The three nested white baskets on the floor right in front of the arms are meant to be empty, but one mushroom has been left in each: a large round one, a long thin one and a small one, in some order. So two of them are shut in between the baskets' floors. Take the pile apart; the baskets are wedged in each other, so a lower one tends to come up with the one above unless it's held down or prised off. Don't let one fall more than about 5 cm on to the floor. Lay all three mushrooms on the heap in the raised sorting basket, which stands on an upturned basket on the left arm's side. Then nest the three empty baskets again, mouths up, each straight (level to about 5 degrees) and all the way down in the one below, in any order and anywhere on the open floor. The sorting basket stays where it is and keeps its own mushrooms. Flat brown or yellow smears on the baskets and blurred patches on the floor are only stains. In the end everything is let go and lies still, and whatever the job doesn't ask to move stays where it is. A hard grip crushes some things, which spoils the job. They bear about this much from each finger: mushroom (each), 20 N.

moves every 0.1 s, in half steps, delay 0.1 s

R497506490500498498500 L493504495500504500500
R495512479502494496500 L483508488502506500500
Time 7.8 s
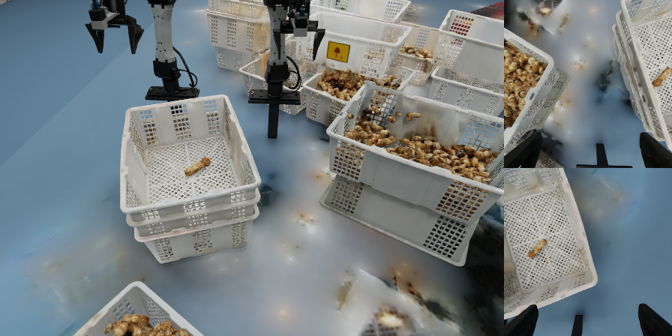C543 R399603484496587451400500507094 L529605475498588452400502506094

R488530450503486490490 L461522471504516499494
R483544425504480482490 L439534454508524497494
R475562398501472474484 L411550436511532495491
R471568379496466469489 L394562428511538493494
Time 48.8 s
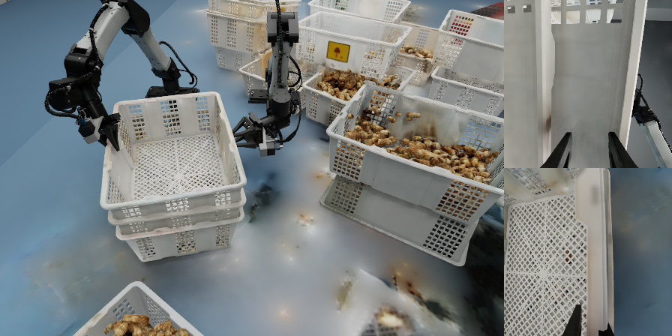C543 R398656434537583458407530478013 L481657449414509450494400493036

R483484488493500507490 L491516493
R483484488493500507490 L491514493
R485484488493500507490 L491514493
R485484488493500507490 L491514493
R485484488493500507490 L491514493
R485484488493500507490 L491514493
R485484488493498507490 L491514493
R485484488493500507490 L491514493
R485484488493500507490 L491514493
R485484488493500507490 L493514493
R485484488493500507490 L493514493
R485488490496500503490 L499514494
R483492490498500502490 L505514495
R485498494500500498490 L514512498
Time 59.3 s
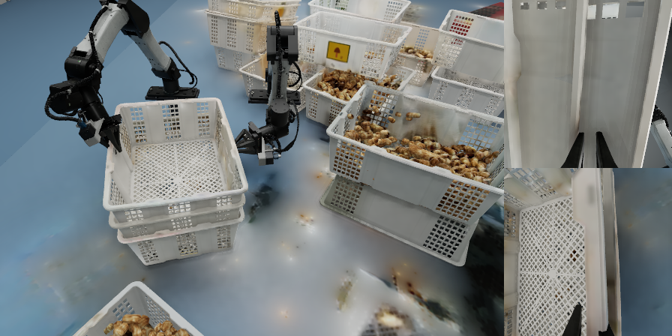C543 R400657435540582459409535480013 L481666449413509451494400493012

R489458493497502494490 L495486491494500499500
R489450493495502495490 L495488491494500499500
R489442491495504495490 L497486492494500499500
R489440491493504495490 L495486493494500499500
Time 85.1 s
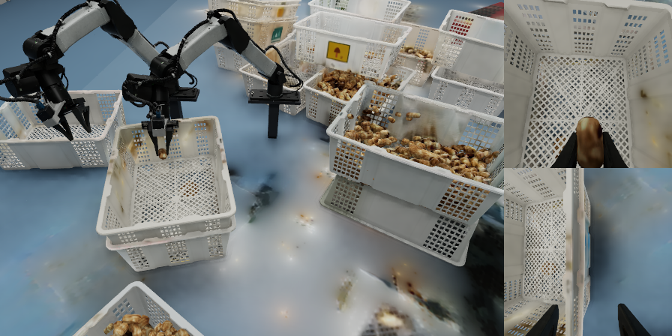C543 R372650444538583459408534482055 L433661434508576435402493480024

L630436448512504498500
L658410444515508496500
L679400456517512496500
L687404474521518495500
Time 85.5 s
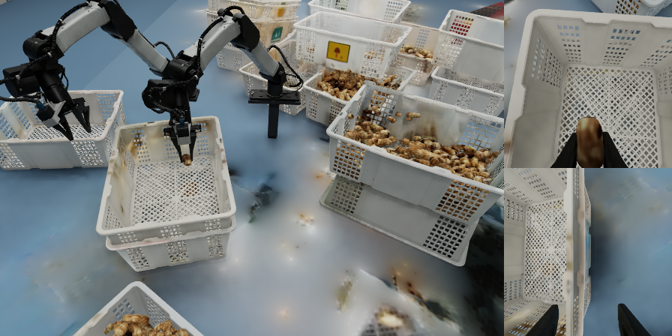C543 R372649444538582458408534482055 L459655423514579441403498475024

L690418500525522497500
L686426516527526497500
L682430540526528501500
L677428551522530503500
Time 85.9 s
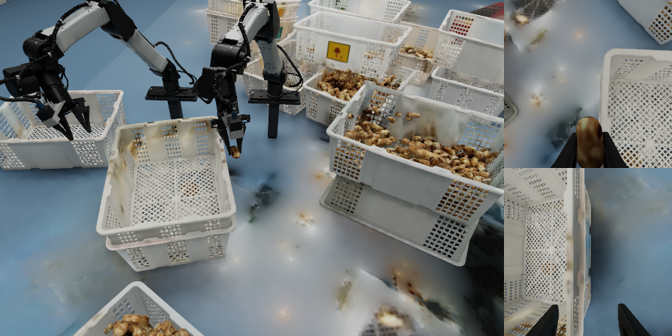C543 R372649444538582458408534482055 L494644420516585450403504477024

L670426572519532507500
L665424582515532510500
L664436575509520509500
L664452561503508510500
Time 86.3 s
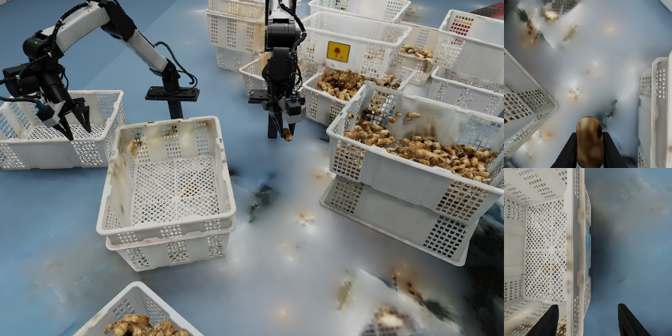C543 R372649444538582458408534482055 L529634429514589456402506480024

L662474543499492508500
L663488531495480507500
L666488529489472507500
L670488528487468504500
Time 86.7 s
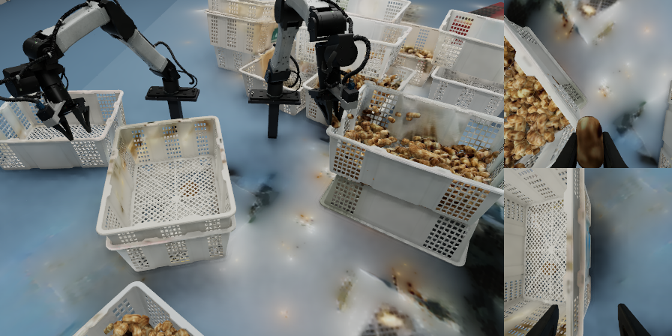C543 R372649444538582458408534482055 L561632438521589460407505464024

L673488532484466502500
L677490533482464500500
L669506532482468498500
L662520525480470497500
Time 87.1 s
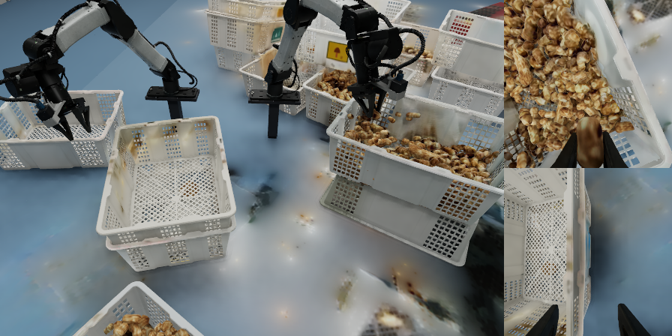C543 R372649444538582458408534482055 L591634449531589466419505441024

L622554495482482498500
L588582471482494498500
L553602448484502498500
L534614440486508500500
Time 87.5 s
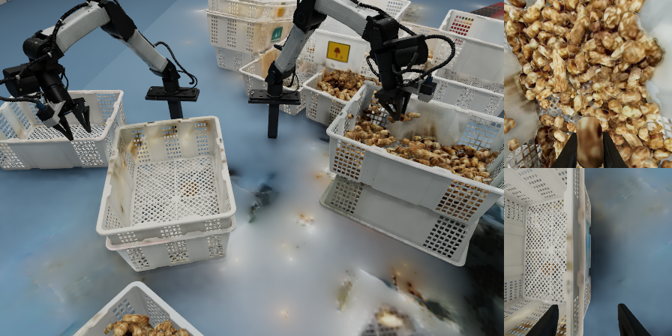C543 R372649444538582458408534482055 L608646453536588469428505431024

L530608437486508498500
L532598438484508498500
L527574443484508496500
L525554449484508496500
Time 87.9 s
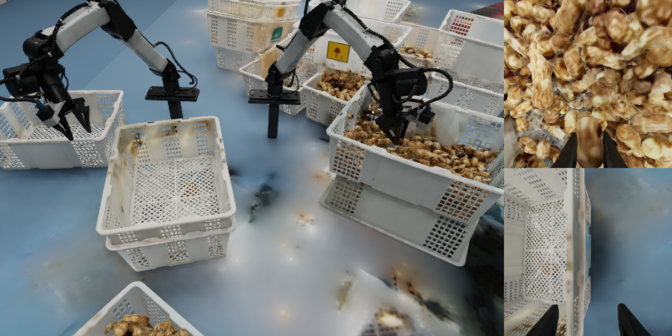C543 R372649444538582458408534482055 L612664448536588469428505431024

L516536454484508498500
L514528457486508498500
L507520465488508500500
L504514470490508501500
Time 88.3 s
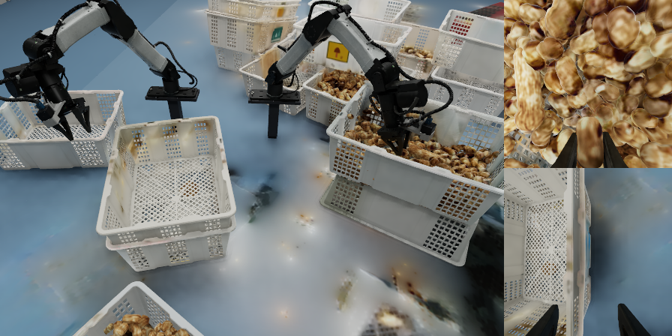C543 R372649444538582458408534482055 L614669446537587467428505431024

L502506472490508501500
L502502472490508501500
L499504474490508501500
L499502474490508501500
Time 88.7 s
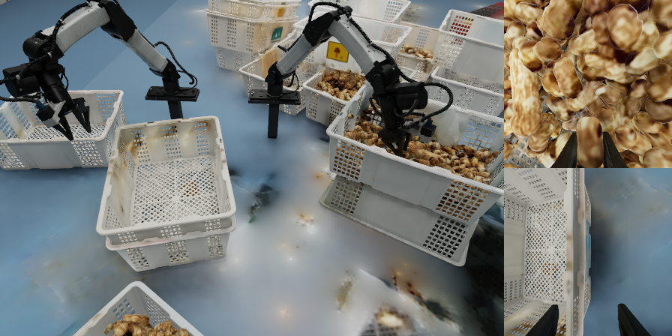C543 R372649444538582458408534482055 L614669445537586467428505431024

L499502478492508501500
L498500484494506501500
L499498490496504501500
L501496492
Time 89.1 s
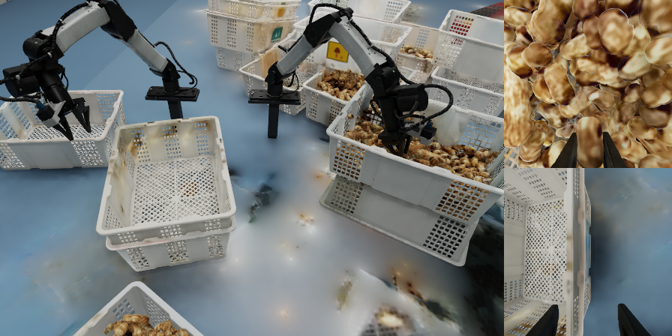C543 R372649444538582458408534482055 L614670443535586463426502433024

L502494496
L504494499
L504494499
L504494501
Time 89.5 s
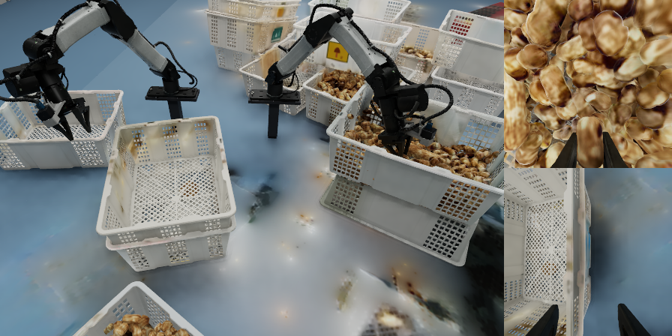C543 R372649444538582458408534482055 L614670442535586462425501434024

L502498500
hold
hold
hold
L500500502500500500514
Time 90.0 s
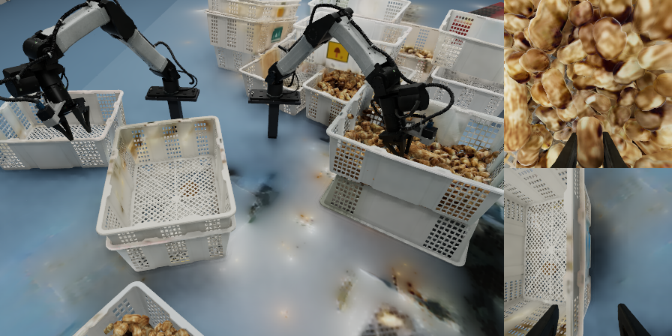C543 R372649444538582458408534482055 L614669442535585462425501434024

L500500502500500500510
L500500502500500500519
L498500502500500500513
L493490507500500500508
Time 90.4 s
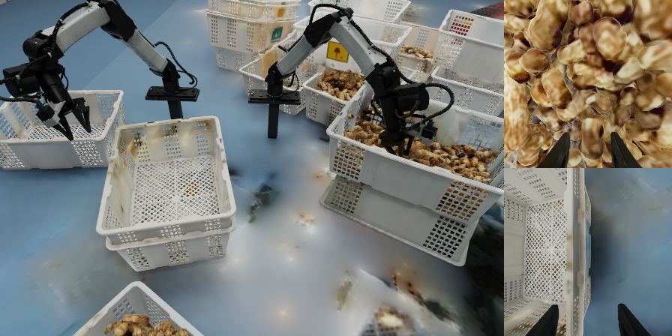C543 R372649444538582458408534482055 L614669442535585462425501434047

L488478513
L479448523
L469420536
L462372546
L458334547
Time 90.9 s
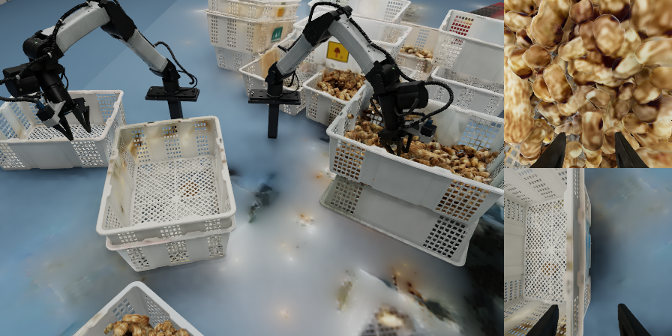C543 R372649444538582458408534482055 L612664444535586462425501434048

L450314542
L443308539500504500500
L394348513504516502500
L341390486509530505500
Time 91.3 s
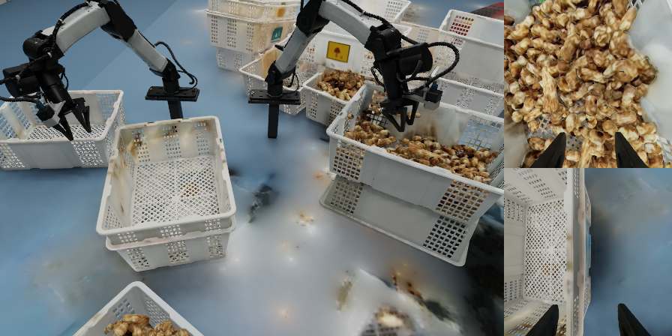C543 R372649444538582458408534482055 L609637446538583458424501434048

L293442463513542508500
L282466456513548508500
L288470471511546505495
L294472486510546503495
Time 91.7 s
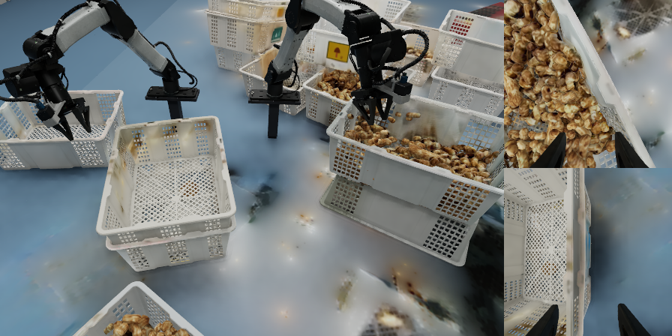C543 R372649444538582458408534482055 L576631434523586454410501457046

L292474505510546503495
L290476517510548501500
L302490517502538512500
L319502511495530522500
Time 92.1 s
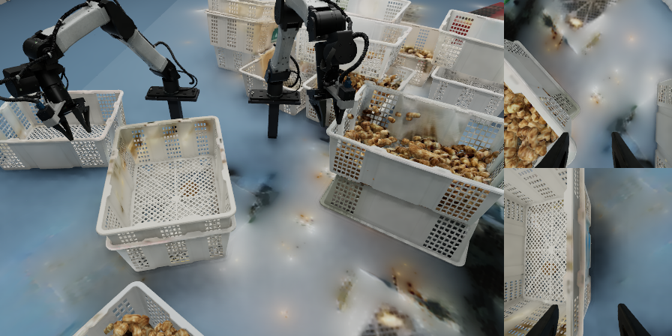C543 R372649444538582458408534482055 L541630430509587452401501483042

L364530495482510546495
L397542469470490565495
L413544457462482580495
L418530445456480589495
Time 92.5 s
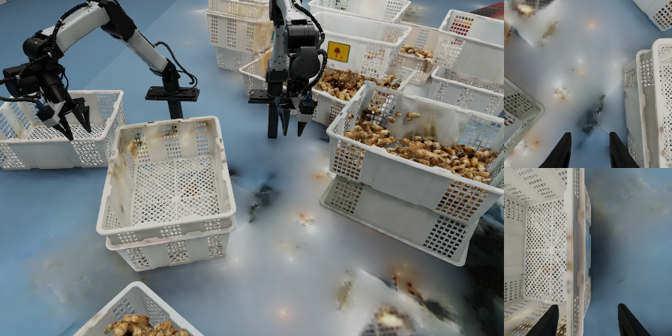C543 R372649444538582458408534482055 L522644430487586450403477487036

L414510451454484595495
L413496457455490599495
L411488474461498600495
L408488490465508602495
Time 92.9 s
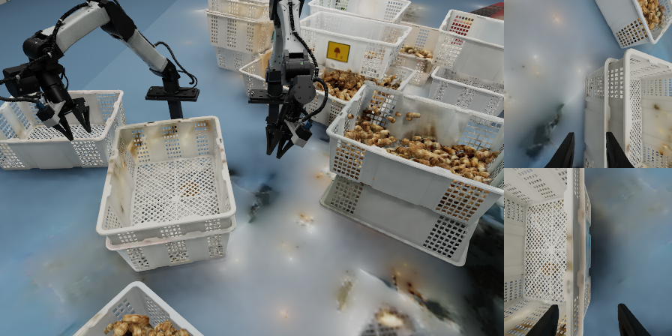C543 R372649444538582458408534482055 L509655426458566438424437485029

R509508495 L407498518475520600495
R517516492 L408512543485530599495
R536534484 L412510573496542592495
R552542474 L413500596499550587495
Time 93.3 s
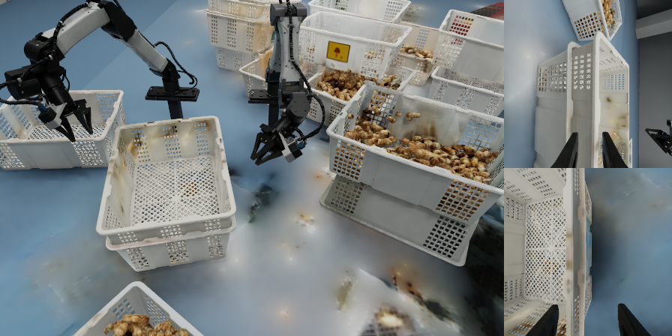C543 R374654445540583461408536483055 L496664431429537440460409491022

R563542466495498505500 L422500603499554572495
R559532461491500507500 L432510602499554558495
R539514463487502510500 L453528571495540538495
R522500467486504512500 L466542544493528521495
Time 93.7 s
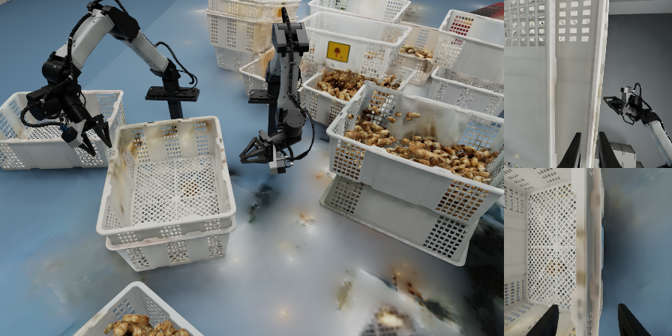C543 R386666443544583466410540482055 L488672443410513457490401492015

R502480470484506512500 L477534523491518511500
R491468475484506512500 L483522508489512505500
R488462480486504512500 L487500504490508503500
R492464485489504511500 L489492507494506503500
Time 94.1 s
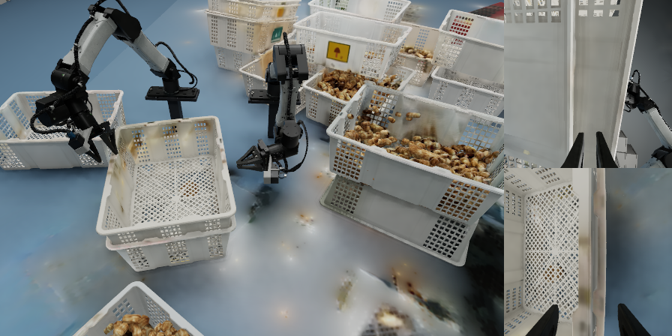C543 R387668441543582463410539482055 L486679444408508462493400495012

R493464489491502511500 L491492511498506502500
R493466489493502511500 L491496511
R495470491493502509500 L491498511
R497482494495502507500 L491498511
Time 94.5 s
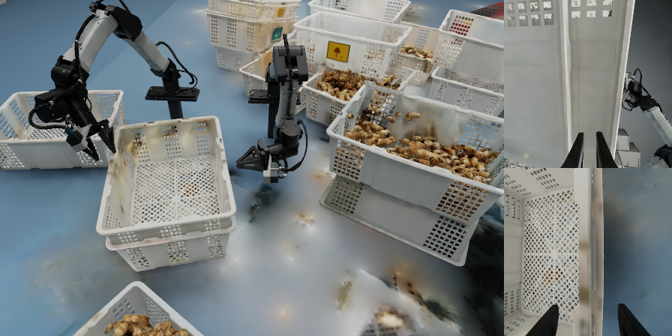C543 R387664440540582460408536482055 L486678444408507462493400497012

R497494496 L493498509
R498504500 L495498507
R500508502 L497498506
R502508502 L499500504
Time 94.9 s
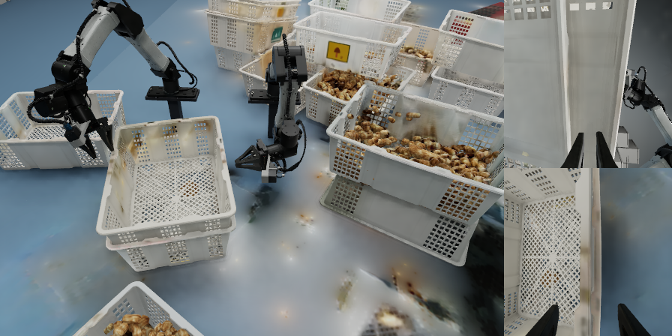C543 R386663439538583458407533482055 L485678445407507464494400497012

R502506502
R502506500
hold
hold
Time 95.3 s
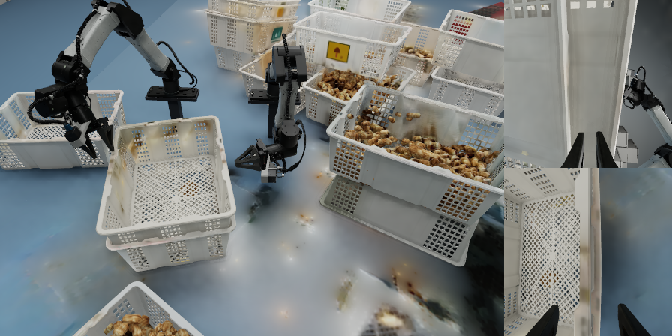C543 R386663439538583459407533482055 L485678445407507464494400496012

hold
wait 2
R505512495
R507520491
R516540482
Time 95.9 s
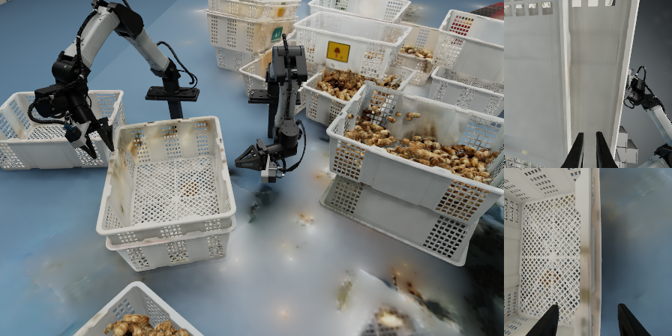C543 R387663439538583458407533482055 L485678446407507464494400496012

R523558475
R526572471
R524580471
R517572478
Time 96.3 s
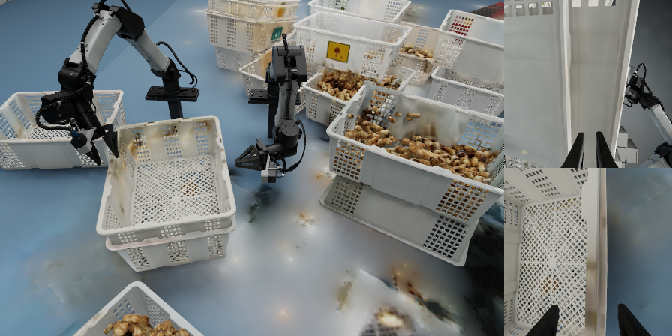C543 R392669434538582458408533480055 L485678446407507464494400496012

R509560481
R504548484502502498494
R504544486502502498494
R501538492504502499490
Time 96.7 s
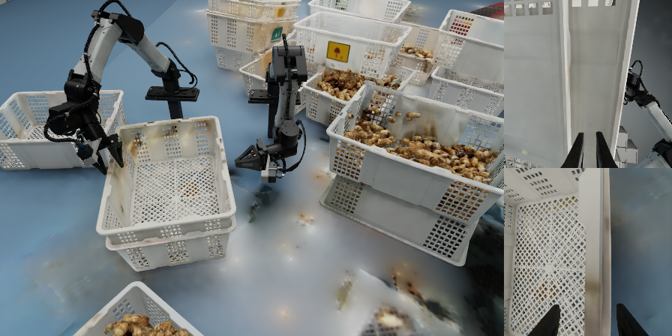C543 R393674432538582457408533481050 L485678446407507464494400496012

R501532496504500499493
R500528498504500499488 L491498495
R498526500504500501491 L483500492
R498524500504500501485 L472502484
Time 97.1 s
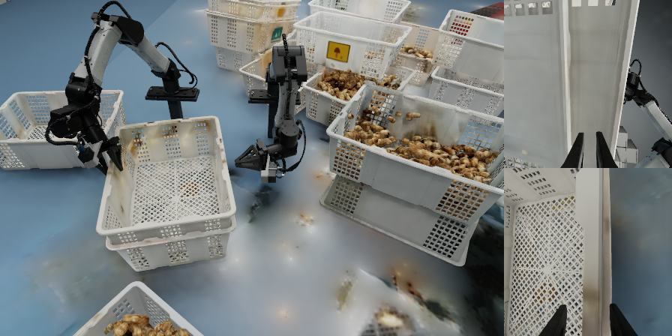C543 R394675431538582458408533481036 L484678446407507465494400496012

R498524500504500499490 L467504478
R500522500504500499482 L472506470
R498512500502500500487 L476508467500492500500
R499500496500500502479 L484514470502490500500
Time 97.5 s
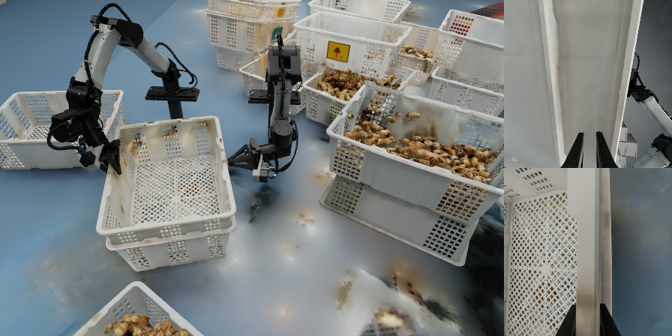C543 R395678432540582460408535481014 L478676445405506468494400498012

R490498497500502502485 L485516472502490500500
R488498496500502502487 L487520474504490501500
R490498497500502502487 L491520475504492499500
R494494497500502502487 L495518477502492498512
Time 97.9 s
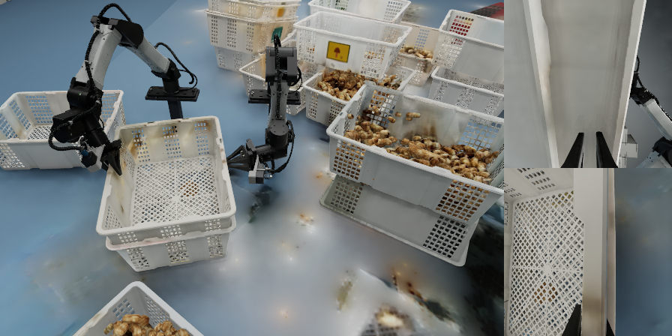C543 R395678432540582460408535481013 L476676444406506468495400498012

R496490498 L501518480502492498512
R498482498 L502520482504492499519
R500474498 L502520484504492499512
R500468498 L500518484504492499516
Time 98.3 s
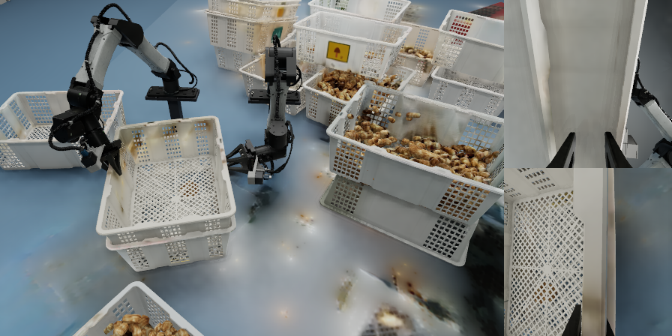C543 R395678432540583460408535481013 L476677443406506467494400498035

R500460500 L500514486502494498510
R500452498 L500508488502496500510
R502446498498502498490 L499500492500498500505
R504440497 L501498496500498500505
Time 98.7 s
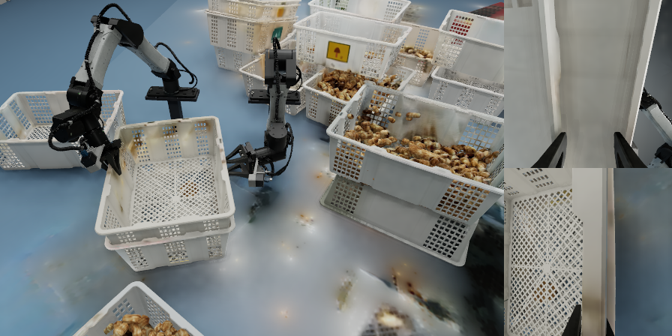C543 R394678432538584462408534483013 L476679441407507465494400497048

R507434495495500493490 L500496498
R509426493493500493490 L500494498
R511420491491500491490 L502494498
R515416490489498489490 L502494498500500500505
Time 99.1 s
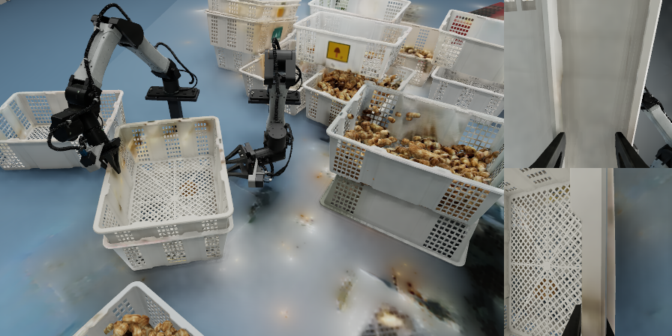C543 R394677433537586464407534484013 L475679441407507465494400496048

R516410488489498489490 L502492500500500500505
R518408486488498486490 L502490500500500500510
R520412488486498486490 L504490501502500500507
R521422491486498486490 L504490502502500500511
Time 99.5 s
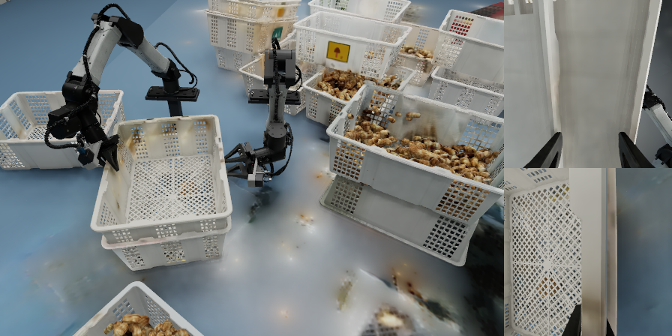C543 R393674433537586465407533485013 L475677441407506465494400498057

R523426491486498486490 L504490502502500498508
R521428491486498486490 L504488502502498498513
R520430488485498488490 L504488502502498498509
R520430488485498490490 L504488502502498498513
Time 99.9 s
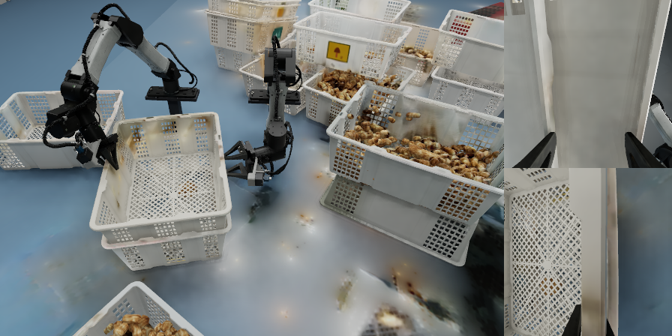C543 R393673433539585465408536485013 L475676441406506465495400498071

R519434490485498492490 L503490504504498499509
R519438492487498492490 L503492504504498499506
R519446494489496493490 L503496504
R517456496491498493490 L503498504
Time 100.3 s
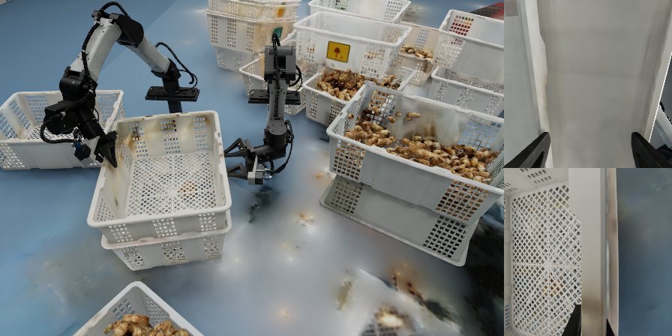C543 R393669432538584462408535484013 L475675440406506465495400498079

R517470496493498491490 L503498504
R516482498495498491490 L503498504
R514490498497498492490 L503498506
R512492498497498492490 L503498506
